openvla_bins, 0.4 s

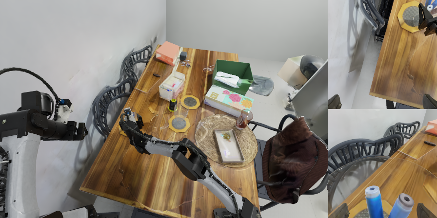R -195 45 887, -31 -59 74, 95 -27 18, 80. L -354 95 604, -1 24 97, 100 -2 2, 93. Camera 825, 0 -64 -76

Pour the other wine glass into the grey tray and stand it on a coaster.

140 129 123 124 132 129 106 128 128 128 128 128 128 255
